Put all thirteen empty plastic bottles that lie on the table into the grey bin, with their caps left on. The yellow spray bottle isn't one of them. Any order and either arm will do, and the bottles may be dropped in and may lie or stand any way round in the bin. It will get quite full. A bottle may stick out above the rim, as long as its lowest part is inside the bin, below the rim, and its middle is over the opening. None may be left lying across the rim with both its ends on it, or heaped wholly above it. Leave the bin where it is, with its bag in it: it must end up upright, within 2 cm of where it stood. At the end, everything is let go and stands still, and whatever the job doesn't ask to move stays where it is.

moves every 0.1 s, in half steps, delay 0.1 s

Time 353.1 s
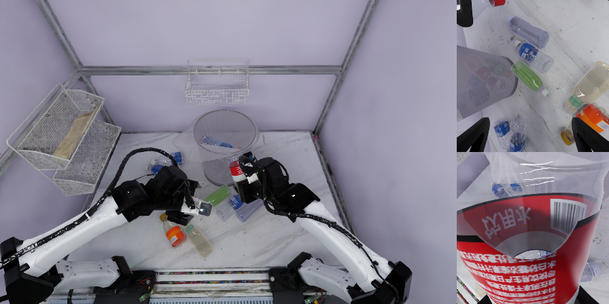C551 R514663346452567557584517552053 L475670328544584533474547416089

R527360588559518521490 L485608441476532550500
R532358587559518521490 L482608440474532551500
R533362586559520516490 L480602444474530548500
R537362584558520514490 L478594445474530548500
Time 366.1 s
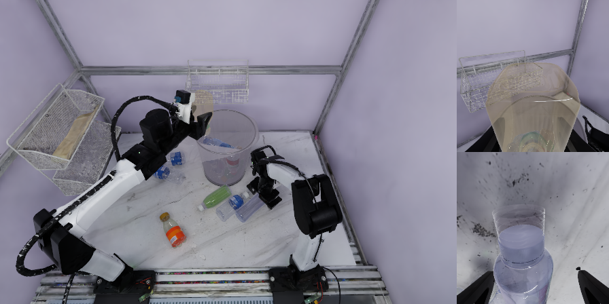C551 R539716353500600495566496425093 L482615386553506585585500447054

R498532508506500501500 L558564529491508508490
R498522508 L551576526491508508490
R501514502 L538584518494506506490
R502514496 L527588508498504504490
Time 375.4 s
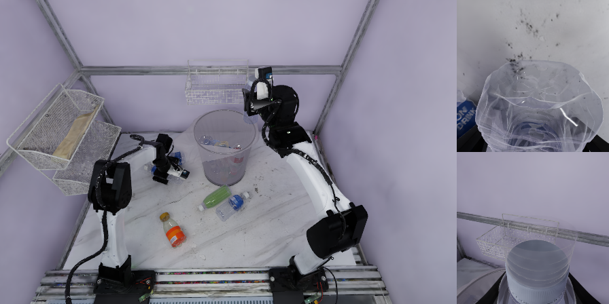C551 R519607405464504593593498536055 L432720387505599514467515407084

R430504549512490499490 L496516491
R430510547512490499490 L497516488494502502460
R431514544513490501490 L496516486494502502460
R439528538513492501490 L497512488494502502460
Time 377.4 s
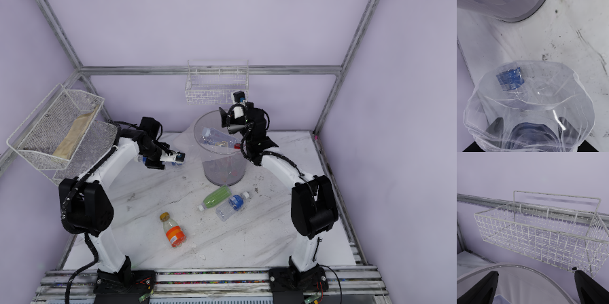C551 R503633414457500590590493543080 L435683382515593532489534407057

R489498397497488459500 L532388483528468460490
R485524402493486450500 L536388488530468458490
R486544406491484443500 L537388487529468457490
R487556408489482440500 L542388491531470456490
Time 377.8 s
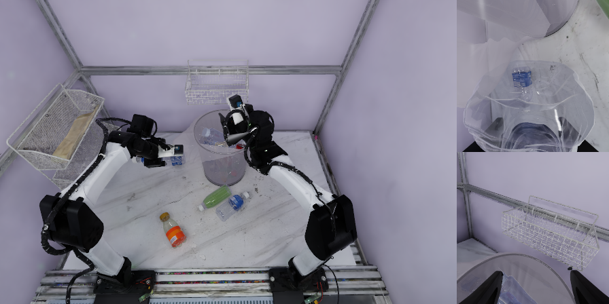C551 R502626398452505587585477548076 L439670379523587545509544411057

R488558407491482439500 L544386494529470454490
R490556406493478442500 L547386498530472451490
R491556403496476443500 L548384499531472448490
R495562405496474443500 L548384499529472447490
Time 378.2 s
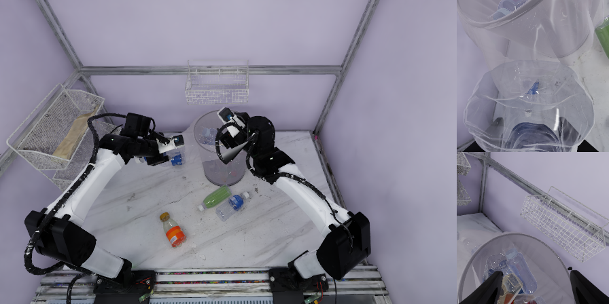C551 R500629384447519583571457556076 L445658377530577556529549418057

R495566405497472445500 L549380498531474446490
R498576410497470445500 L549376501532474443490
R500586413497470445500 L547374502531476441490
R501592418497470445500 L543372503531476441490
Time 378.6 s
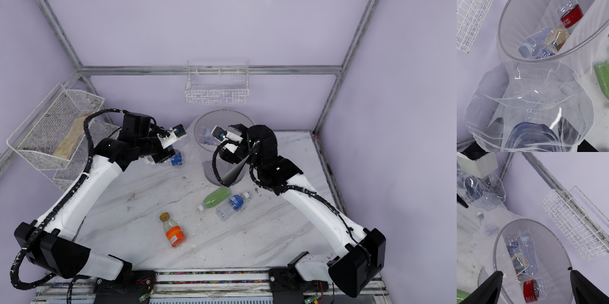C551 R499634371443531576551441563076 L453646376539564566548547426057

R500596421498468446500 L538368503531476438490
R504598423498468446500 L537364502531476438490
R506598426498468446500 L536362500532478436490
R507598428497470445500 L535358498531480434490
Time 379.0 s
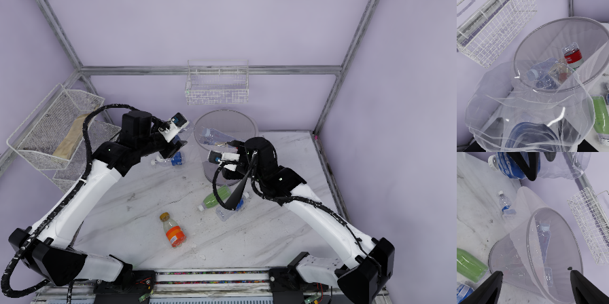C551 R499645360442545568525431567076 L461635376546549574565539434057

R511600430494472444500 L532356498531480434490
R515606440491474443500 L527358497529482432490
R521612448488478443500 L523356494530482430490
R524618457487478444500 L513362494529484432490
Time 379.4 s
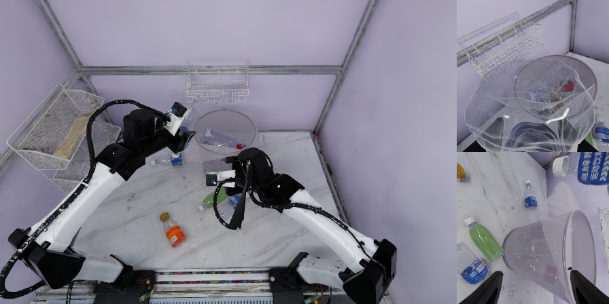C551 R499655350444558559498428570076 L469624376551533579577524441057

R525626462482478445500 L509370492527486436490
R526632466478478445500 L501386490524488443490
R527634465476478446500 L495398489523490451490
R528630462476478449500 L489414488521492462490
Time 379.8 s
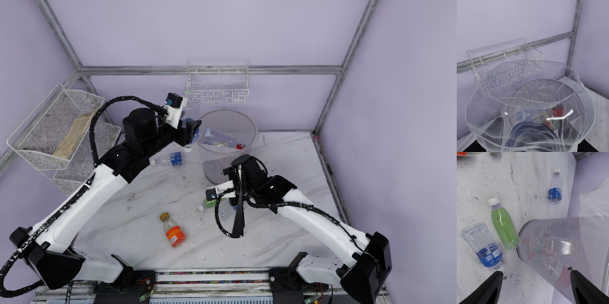C551 R501668347453573550476435572076 L473615377553518583584508446057

R529624461476478453500 L486424486520492472490
R527596468480484463500 L486432486520494479490
R527588468481484464500 L484438484519496482490
R525580469482484466500 L484440484519496485490
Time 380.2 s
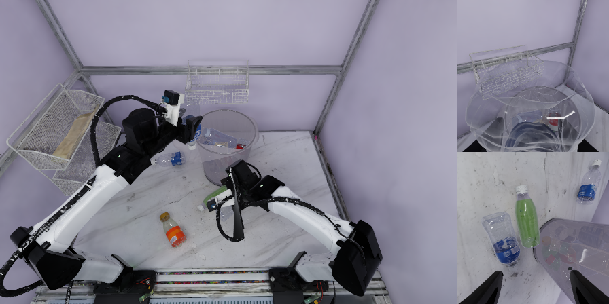C551 R503681344463583541459446573076 L474612378552513584585502447057

R526582466482482466500 L484442484517496486490
R527574468482486469500 L484442484517496486490
R528568467482488473500 L489452488514498488490
R528562470483490475500 L496472493508500494490
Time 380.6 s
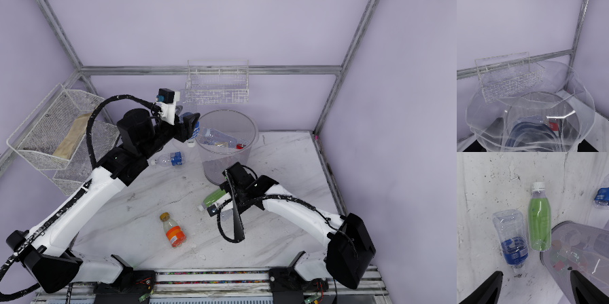C551 R503688343468588536450453572076 L472607376551506586586501449057

R527560468484492477500 L501494502
R527558468484492477500 L503508505
R527556468484494477500 L503508505
R528556470484494477500 L503510505
